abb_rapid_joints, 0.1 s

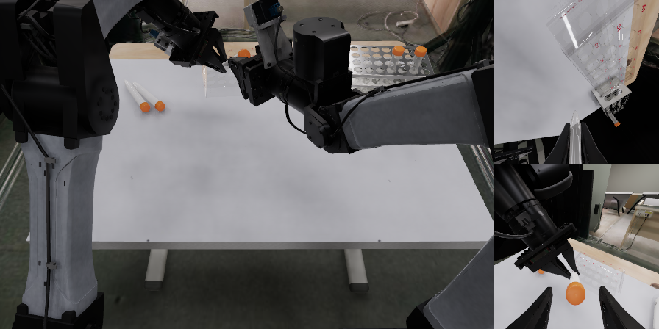R joints 26 97 48 36 -8 -3, 434 8 186, 80 55 -22, 57 -82 2, 55. L joints -10 134 126 -66 32 -72, 493 57 124, 14 -55 -82, 81 -41 42, 13. Camera -60 9 559, 59 0 -81, 0 -100 0
T_ROB_R: MoveAbsJ [25.6,96.9,48.1,35.6,-8.5,-3.5], vmax, fine, tool0;
T_ROB_R: g_MoveTo 55.0;
T_ROB_L: MoveAbsJ [-9.6,134.2,125.5,-65.5,31.6,-71.7], vmax, fine, tool0;
T_ROB_L: g_MoveTo 13.3;

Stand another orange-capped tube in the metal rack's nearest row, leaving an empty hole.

T_ROB_R: MoveAbsJ [26.3,100.2,51.5,36.8,-7.0,-2.7], vmax, fine, tool0;
T_ROB_R: g_MoveTo 56.0;
T_ROB_L: g_MoveTo 0.0;
